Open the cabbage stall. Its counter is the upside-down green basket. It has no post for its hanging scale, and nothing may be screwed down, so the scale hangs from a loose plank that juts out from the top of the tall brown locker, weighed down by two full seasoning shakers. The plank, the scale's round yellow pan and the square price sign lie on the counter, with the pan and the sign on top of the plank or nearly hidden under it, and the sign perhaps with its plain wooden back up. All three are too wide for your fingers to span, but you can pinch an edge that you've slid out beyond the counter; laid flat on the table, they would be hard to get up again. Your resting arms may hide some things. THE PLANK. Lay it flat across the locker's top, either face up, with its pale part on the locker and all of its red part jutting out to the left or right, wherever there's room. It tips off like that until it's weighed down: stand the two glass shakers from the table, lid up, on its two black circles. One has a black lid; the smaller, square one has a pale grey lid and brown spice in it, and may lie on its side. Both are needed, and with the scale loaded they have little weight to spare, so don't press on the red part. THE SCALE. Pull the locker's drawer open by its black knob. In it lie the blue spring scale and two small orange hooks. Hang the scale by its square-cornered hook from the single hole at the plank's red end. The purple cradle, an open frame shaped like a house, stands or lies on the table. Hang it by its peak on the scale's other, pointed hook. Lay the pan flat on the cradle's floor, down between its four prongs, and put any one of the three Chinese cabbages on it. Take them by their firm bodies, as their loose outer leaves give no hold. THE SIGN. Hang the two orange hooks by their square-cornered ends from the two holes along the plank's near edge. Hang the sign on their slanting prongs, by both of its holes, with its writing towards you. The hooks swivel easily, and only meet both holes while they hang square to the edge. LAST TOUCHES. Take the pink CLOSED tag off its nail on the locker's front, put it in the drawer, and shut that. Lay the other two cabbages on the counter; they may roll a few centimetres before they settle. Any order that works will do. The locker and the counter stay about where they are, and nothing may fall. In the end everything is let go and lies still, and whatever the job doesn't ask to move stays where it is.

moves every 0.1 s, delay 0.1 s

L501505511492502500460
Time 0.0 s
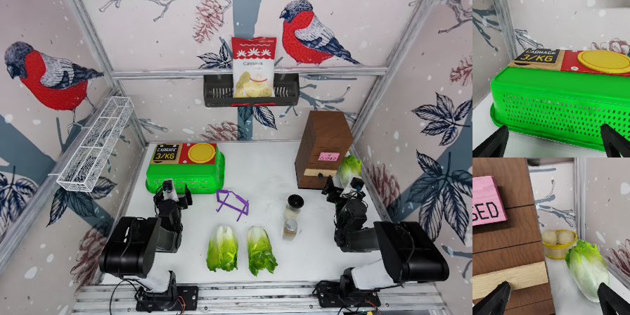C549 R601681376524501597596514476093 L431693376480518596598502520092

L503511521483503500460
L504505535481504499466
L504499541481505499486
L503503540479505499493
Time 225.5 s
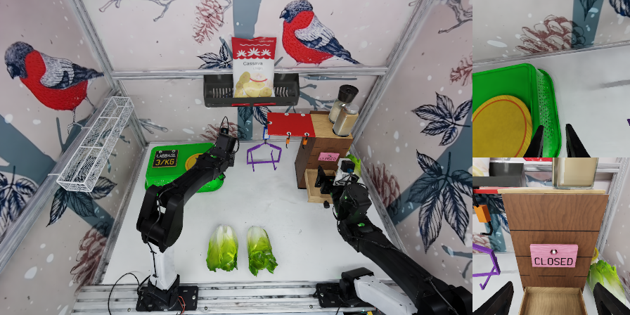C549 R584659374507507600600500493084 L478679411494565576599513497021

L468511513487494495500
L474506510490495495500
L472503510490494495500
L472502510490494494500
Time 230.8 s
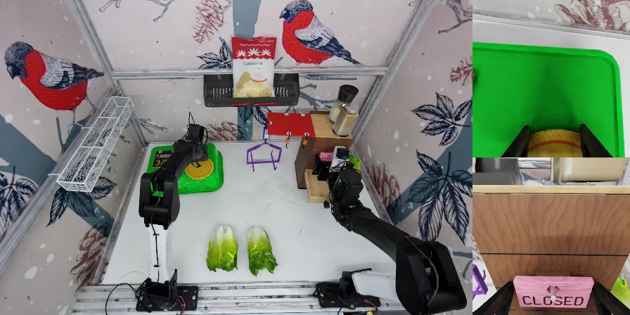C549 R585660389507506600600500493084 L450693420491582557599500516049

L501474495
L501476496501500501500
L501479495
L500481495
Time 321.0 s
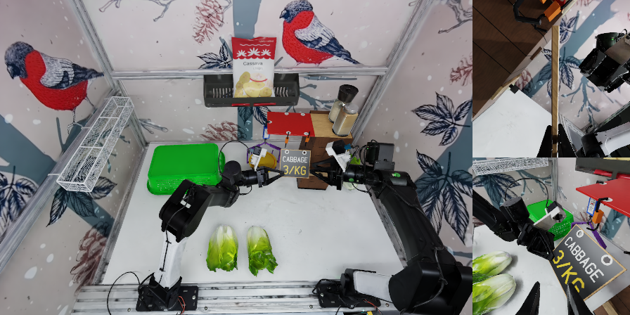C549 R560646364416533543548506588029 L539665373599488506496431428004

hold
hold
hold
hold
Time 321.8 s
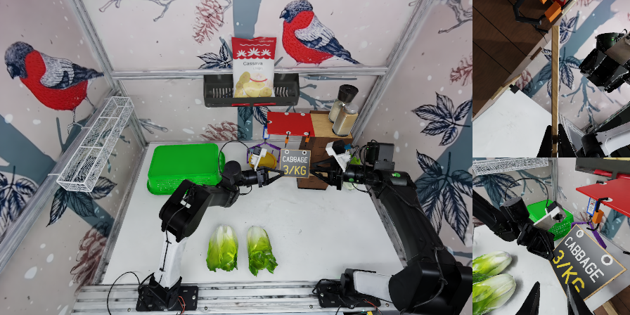C549 R560646364416533543548506588029 L539665373599488506496431428004

hold
hold
hold
hold
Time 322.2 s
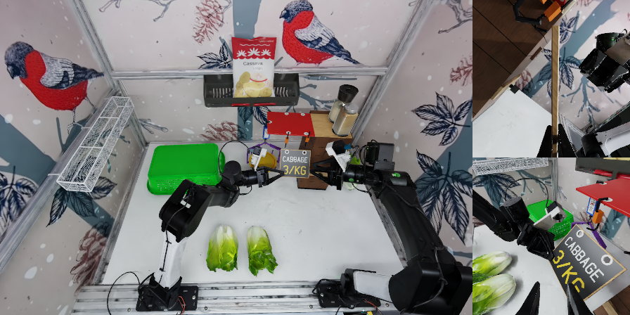C549 R560646364416533543548506588029 L539665373599488506496431428004

hold
hold
hold
hold
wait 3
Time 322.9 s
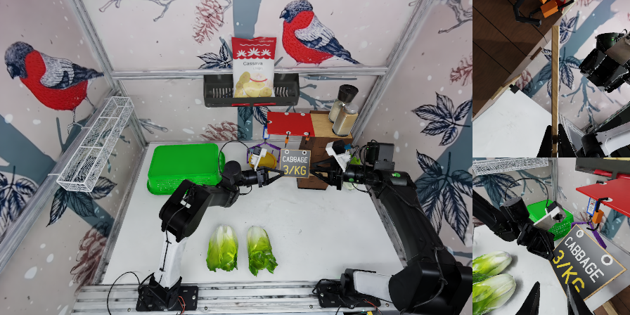C549 R560646364416533543548506588029 L539665373599488506496431428004

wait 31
R502497507500508500500
R504494515501517500500
R505492518502525500500
R507490518503529500500
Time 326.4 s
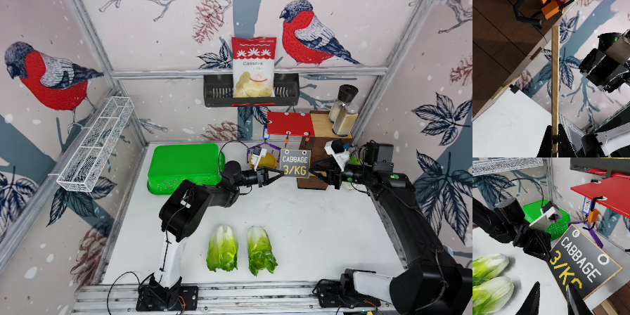C549 R559646365420534550555507583029 L539665373599488506496431428004

R509488520504532500500
R512489522504534500500
R514491522504535501500
R516490521504536501500
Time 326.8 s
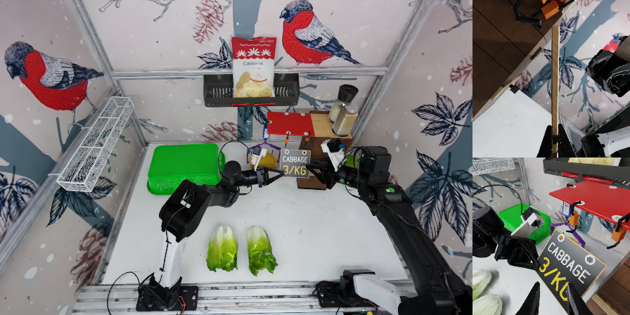C549 R558644369439534571577504564029 L539665373599488506496431428004

R517489520505537501500
R518487519506538501500
R520487518506538501500
R522487518507539501500
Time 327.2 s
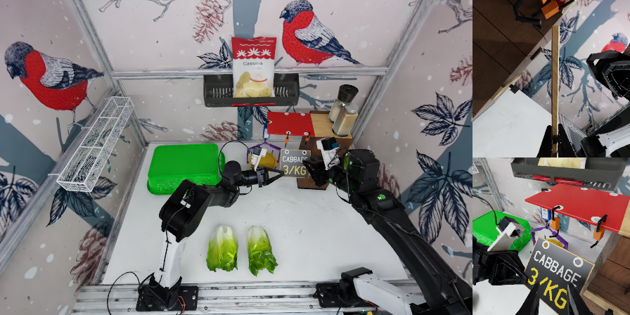C549 R557643372461533586591501541029 L539665373599488506496431428004

R522485517507540502500
R521485517507540502500
R520483516507540502500
R521477515509539503500
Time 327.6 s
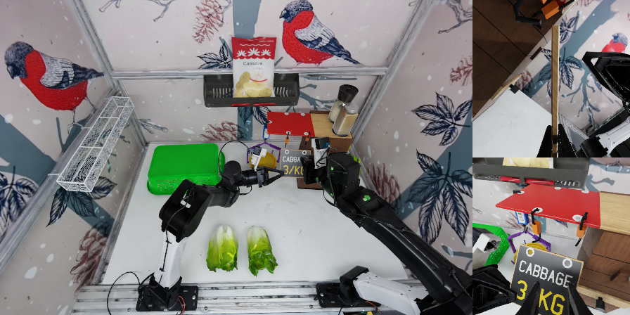C549 R556645375485534593599498517029 L539665373599488506496431428004

R520473512510538503500
R520475510510537503500
R512477511509532503500
R505482511507527502500
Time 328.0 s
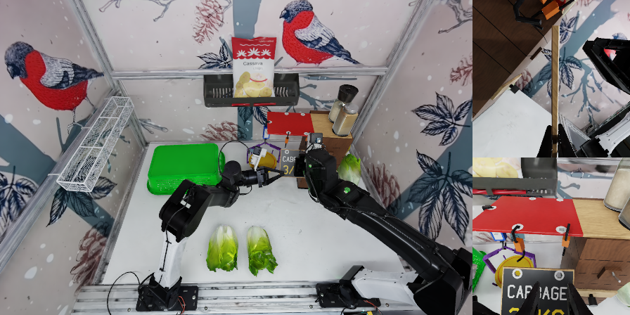C549 R556640379512529595599498489029 L539665373599488506496431428004

R506485507506519502500
R510488502505514502500
R514489498504510502500
R513490504505508502500
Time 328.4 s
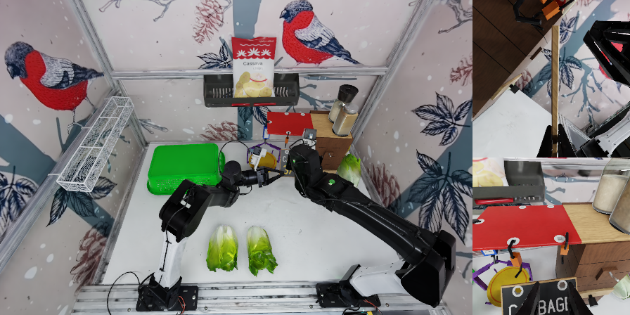C549 R555640381522527594597498477029 L539665373599488506496431428004

R512491510505506502500
R511491510505505502500
R510494511504504502500
R508495511503503501500
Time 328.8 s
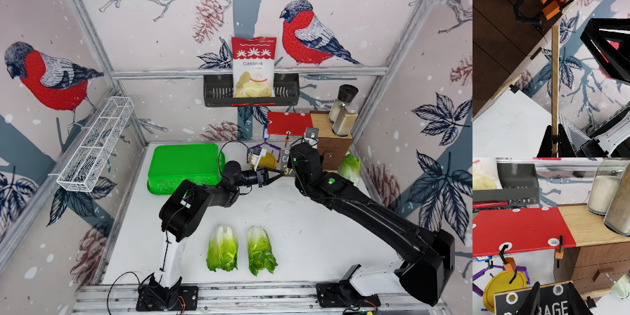C549 R557639382525526593597499475029 L539665373599488506496431428004

R507497511503503501500
R506499512503503501500
R506498511503502501500
R507498510503502501500
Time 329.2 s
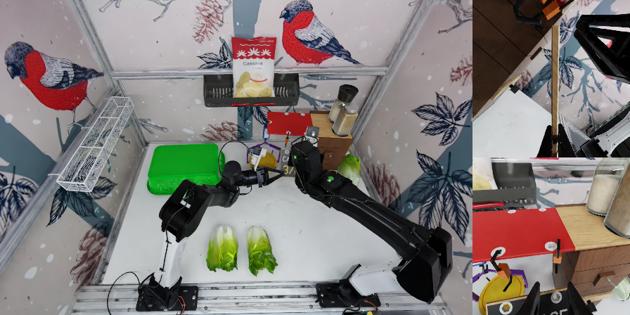C549 R558640385526526593596499474029 L539665373599488506496431428004

R507499509502502500500
R505499507
R504500506
R503498504
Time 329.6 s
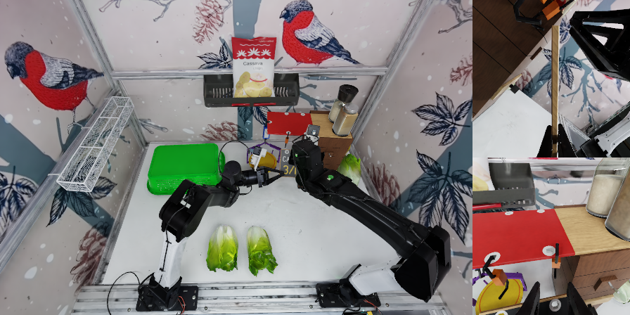C549 R559641387526526593596499474029 L539665373599488506496431428004

R504497503502502501500
R504497503502502501500
R504497503502502501500
R504497503502502501500
R503498502
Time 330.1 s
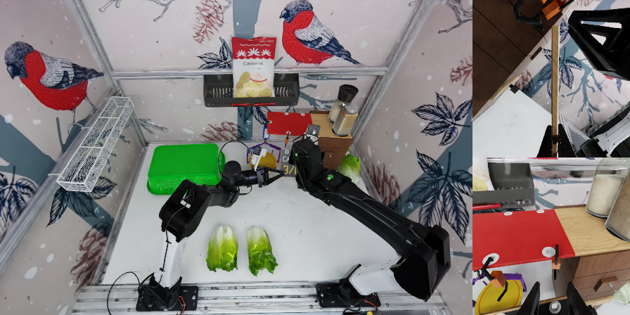C549 R559641387526525593596500473029 L539665373599488506496431428004

R502498501
hold
hold
hold
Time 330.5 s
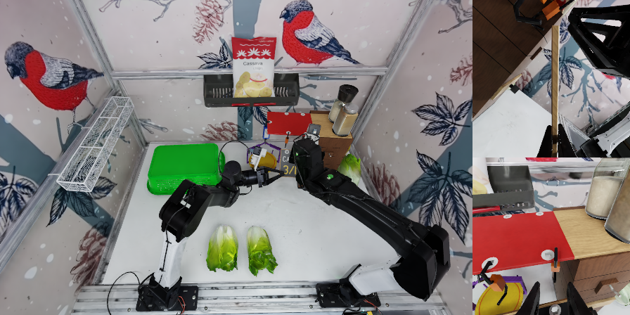C549 R560640388527525593596501472029 L539665373599488506496431428004

R502501504
R503502507501500500500
R504504510
R503505510
R501507510
R499509510
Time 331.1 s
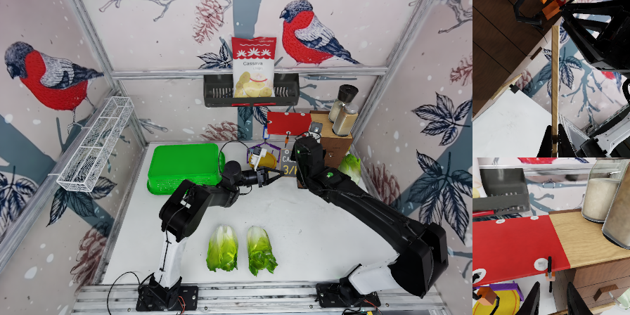C549 R562640391529523593595502470029 L539665373599488506496431428004

R497508507498497499500
R497507506498497499500
R498506507
R498505506
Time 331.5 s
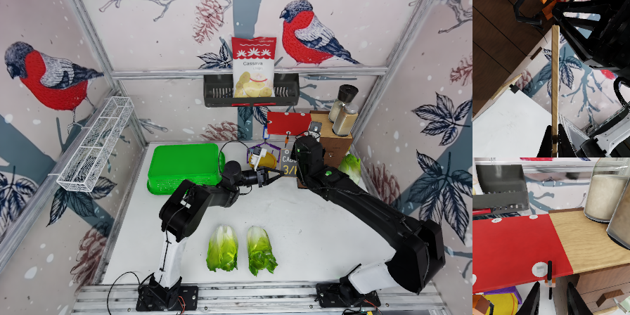C549 R563642393529524593595500470029 L539665373599488506496431428004

R499504507
R498503507
R498502506
R497501504
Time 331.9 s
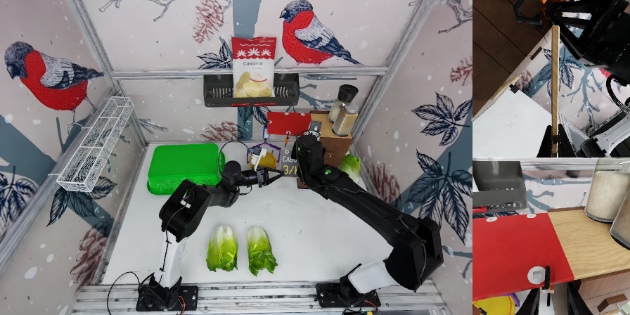C549 R564643395529524593595500470029 L539665373599488506496431428004

R496500502
R496500501
R496500501
R497500501
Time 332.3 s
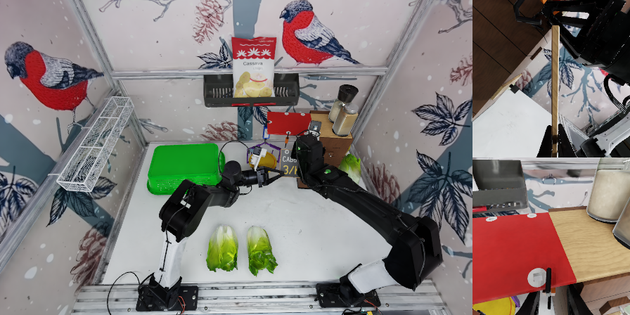C549 R563643395528524593596500471029 L539665373599488506496431428004

R498500501
hold
hold
hold
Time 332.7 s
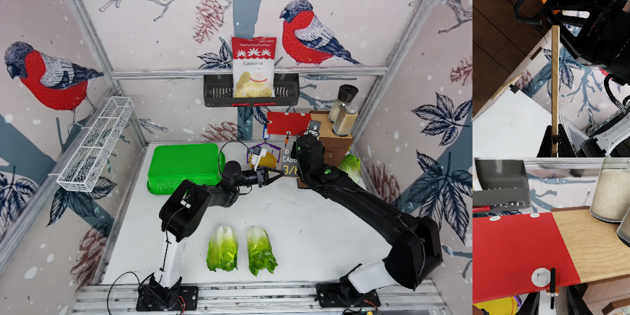C549 R563644396526524593596500473029 L539665373599488506496431428004

hold
R500500500500501500472 L500501498
R500499500500501500472 L500502497501500500496
R500500500500501500490 L500504496
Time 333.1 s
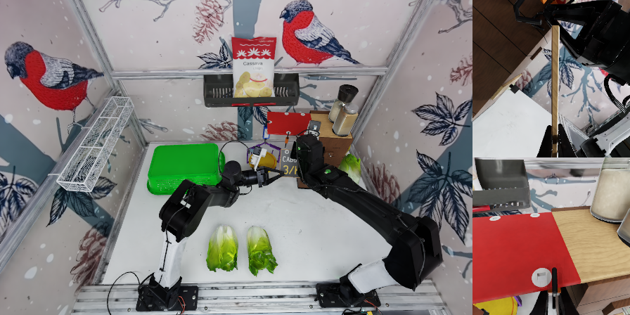C549 R563644396526524593596500473010 L539665373599488506496431428004

R500499500500501500492 L499506494
R500499499500501500492 L500507493
R500500499500501500492 L500506492
R501498499 L501503494
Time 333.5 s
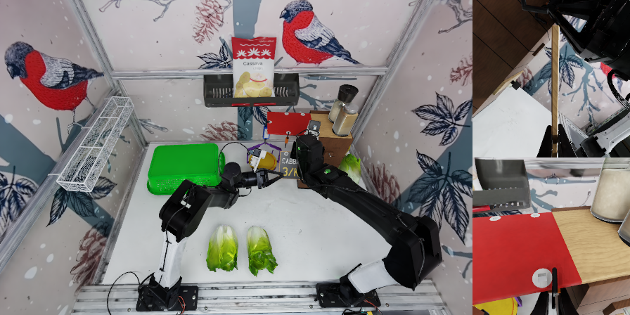C549 R563644396526524593596500473010 L539667372599489507497430429004

R502497499 L501501495
R500497499 L500500497
R496497498 L500500497
R495497499 L500501497
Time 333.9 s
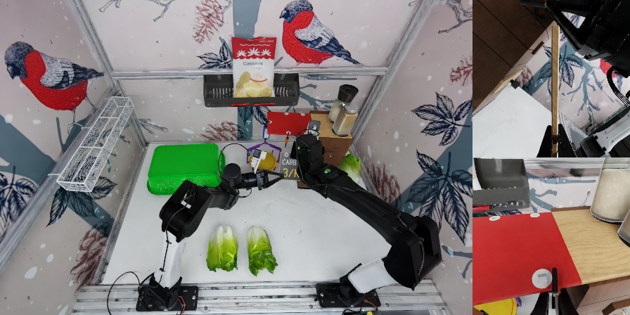C549 R563644396527525593596499472010 L539667371599488506496430429004

R493497499 L500501497
R492496499 L501500498
R492496500
R494496500
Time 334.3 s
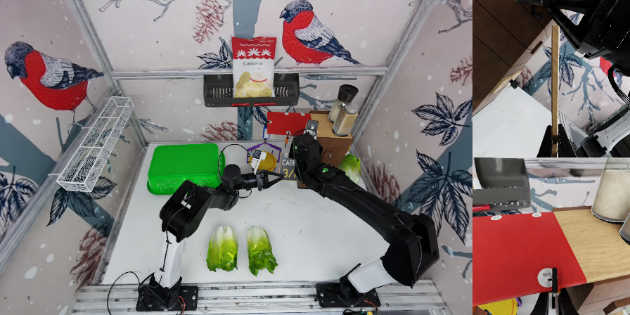C549 R561644396528525593596499471010 L539667371599488506496431428004

R496497499
R496497499
R496497499
R496497499
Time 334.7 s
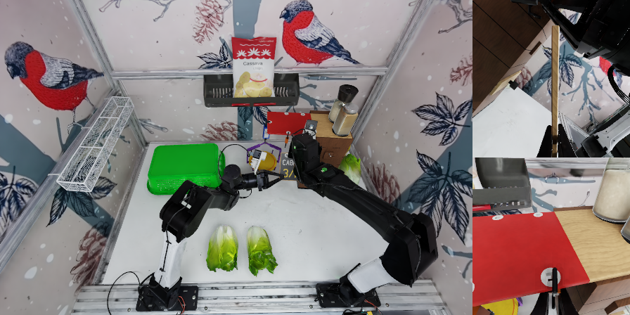C549 R560643396528525593596499471010 L539667371599487506496432427004

R497497499
R499498499
hold
hold
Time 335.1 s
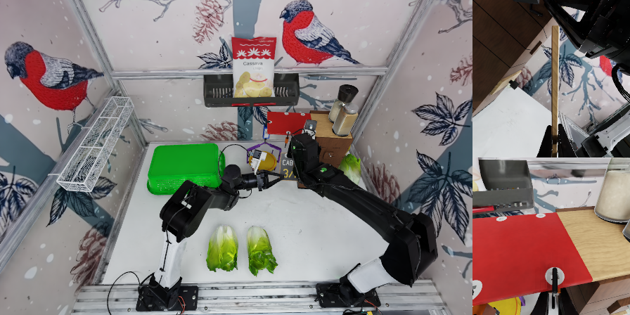C549 R560643396528525593596500471010 L539667371599488506496432427004

hold
R500499500
R500500500
R501501501
R502502501
R502504501
R502506501
R503508501
R503510501
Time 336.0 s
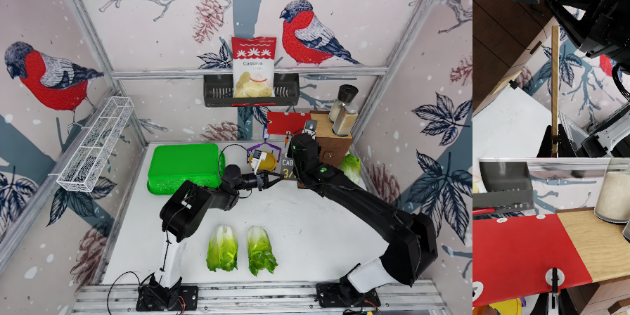C549 R560643396528524593596501471010 L539667371599488506496432427004

R503510501
R503510501
R503509501
R502510501
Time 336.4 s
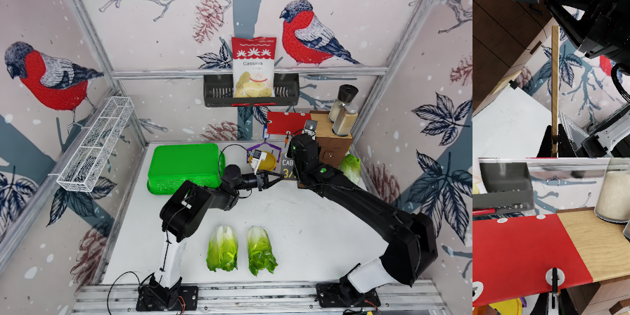C549 R560643396528524593596501471010 L539667371599488506496432427004

R502509500
R502509500
R502508500
R502505501
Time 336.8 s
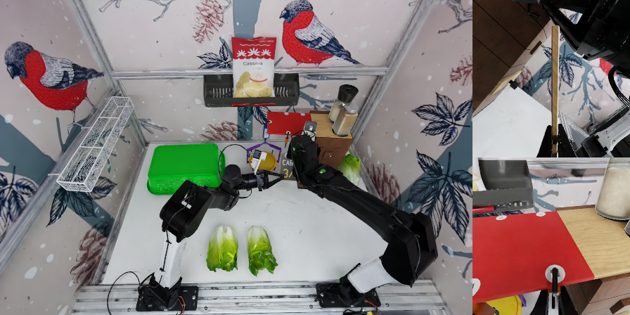C549 R560645396528524593596501471010 L539667371599488506496432427004

R501502501
hold
hold
hold
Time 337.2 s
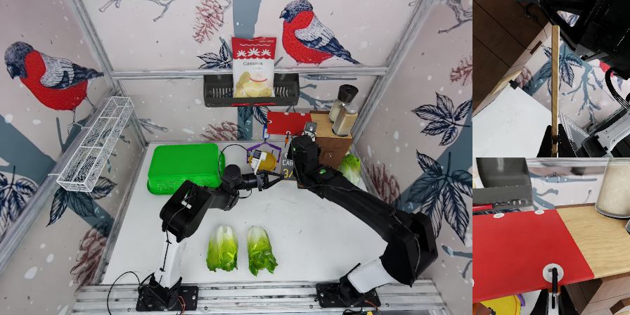C549 R560645396527524593596501472010 L539667371599488506496432427004

R500501500500500499517
R500501500500500499517
R500500499500500500514
hold
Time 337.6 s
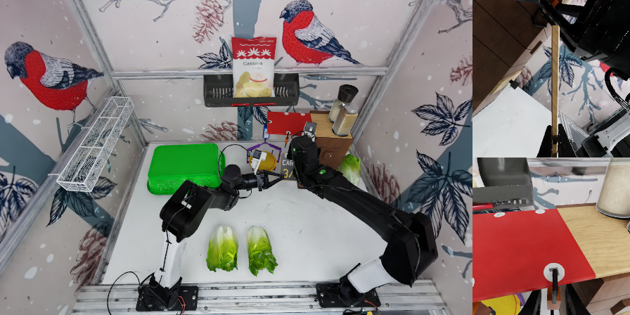C549 R560645396527524593596500472026 L539667371599488506496431427004

hold
hold
R499500498
R498501497
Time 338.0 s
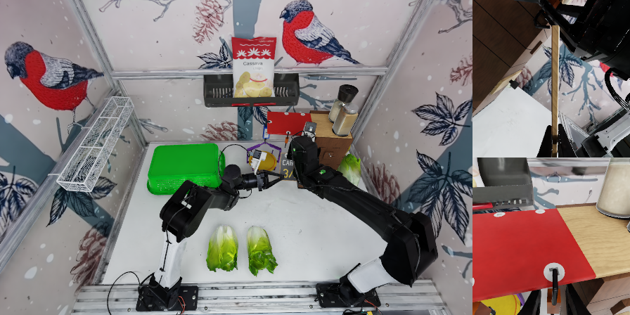C549 R560645396527524593596500472026 L539667371599488506496431427004

R497500490499501499500
R498498484
R496495476
R498493471
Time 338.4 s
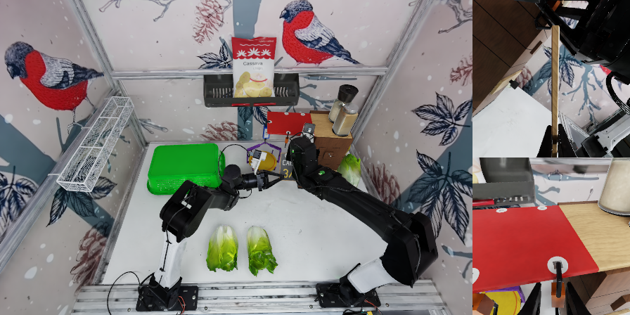C549 R558646394526525593596499473026 L539667371599488506496431427004

R500488465500502500500 L500500500499500500496
R501487461500501500500
R503491470
R504492472500501500500 L499499502498500501496
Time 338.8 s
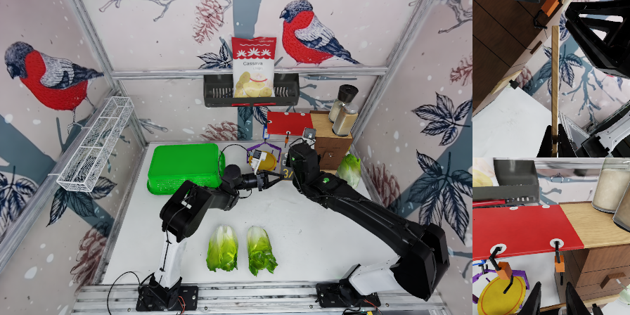C549 R556642384524524594597500476026 L539667371599488506496431427004

R503494476 L497498503
R500495475499500500500 L497496504497500501496
R501494480 L497494503
R505496486 L497490503499501499496
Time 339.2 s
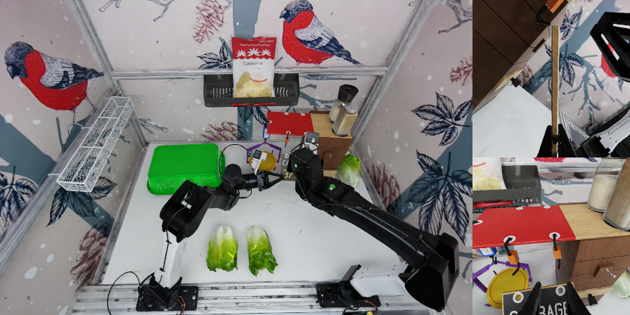C549 R555639378522524595597501478026 L539668371599489507497429430004

R506500492 L496487504499502499496
R504501495 L495485505
R504501495 L494485505
R504500495 L494487504499502500496
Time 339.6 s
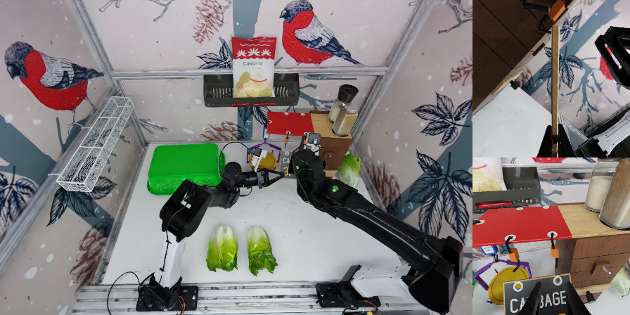C549 R556639377522524594597501477026 L539666373599489506496428431004

R503500495 L495487502
R503500496 L495485502
R502499497 L494483502
R502499498 L494484500
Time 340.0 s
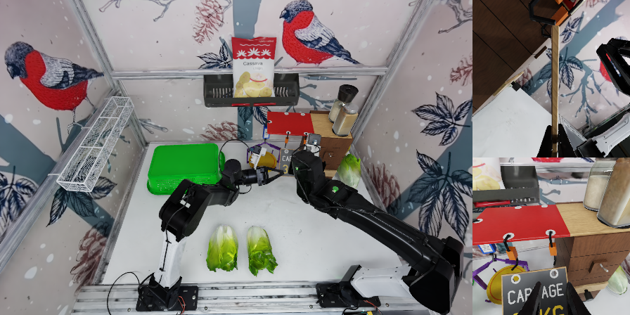C549 R557639376524524594597500476026 L539665375599490506497426432004

L495485499
L495486497
L496485497502501498496
L495484497503501498496
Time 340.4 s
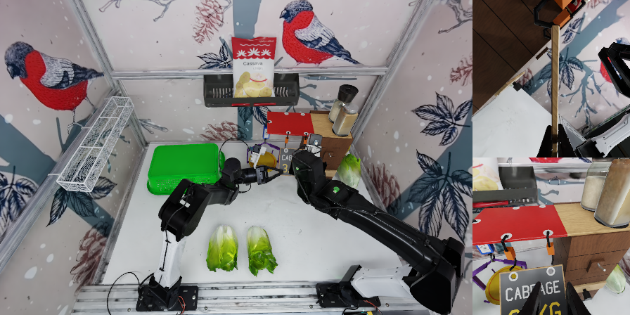C549 R557639376524524594597500475026 L539665375599490506497425433004

L495484497503501498496
L496485497503501498496
L496486497503501498496
L498489497503501498496
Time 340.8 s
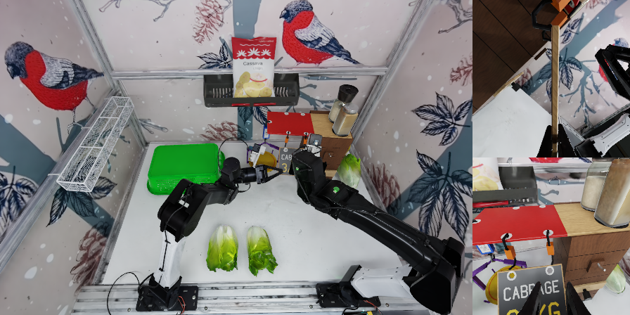C549 R557639376524524594597500475026 L538663375599489505496426433004

L499493498
L500497500
hold
hold
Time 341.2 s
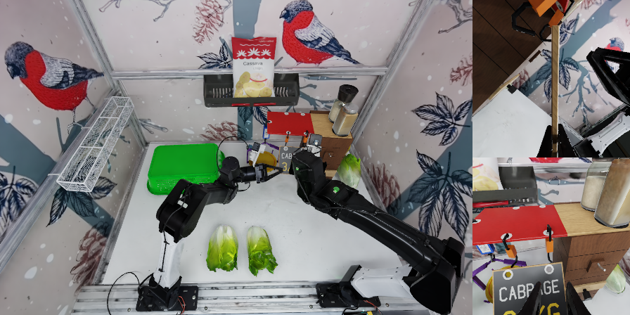C549 R557639376524524594597500475026 L538662374599488504494427432004

hold
hold
L500502501
L500502501
